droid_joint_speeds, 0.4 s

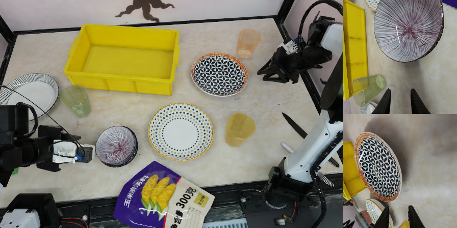R joints -24 104 76 -56 -37 7, 359 -356 101, 30 52 -80, -39 -70 -61, 26. L joints -6 38 30 -51 24 96, 174 224 112, 44 -44 -79, -82 17 -55, 26. Camera -117 -1 715, 50 -6 -86, -11 -99 0

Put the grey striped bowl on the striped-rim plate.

[0.00, 0.00, 0.00, 0.00, 0.00, 0.00, 0.71, -1.24, 0.06, 0.18, -0.02, -0.43, -0.82, 0.71]
